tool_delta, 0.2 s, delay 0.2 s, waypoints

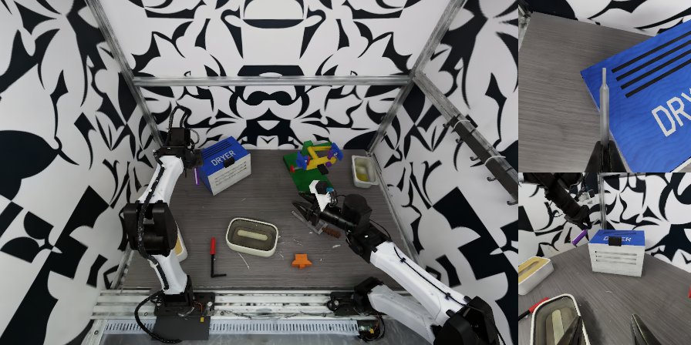R 136 630 387, -79 17 58, 60 5 80, 44. L -269 695 608, -4 80 60, 98 -8 17, 6. Camera 894, 0 78 62, 100 0 0

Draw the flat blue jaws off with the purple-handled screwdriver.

R584479544498532498499 L520607388470541456494
